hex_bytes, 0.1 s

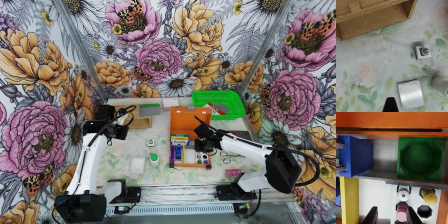R 188 798 392, -16 95 28, 99 16 1, 35. L -235 646 402, 11 88 46, 97 0 -23, 0. Camera 881, 0 76 65, 100 0 0

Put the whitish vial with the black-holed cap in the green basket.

8027FA7FF8008008009E5800800800800800800FFA
